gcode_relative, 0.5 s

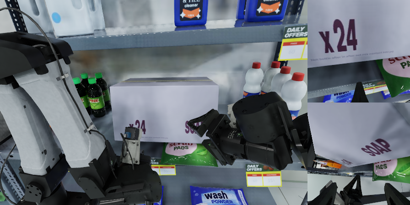R 136 -53 138, 71 61 -33, 6 -53 -85, 75. L 152 112 48, 97 -15 -22, -15 -99 0, 0. Camera -249 1 419, 89 14 -44, 13 -99 -6

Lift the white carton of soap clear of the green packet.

T1 G91 G1 X-30.7 Y33.5 Z-37.7 A12.0 B1.5 C-6.2 S74.8
T2 G91 G1 X6.9 Y14.2 Z-13.3 A-1.0 B-3.2 C2.5 S0.0
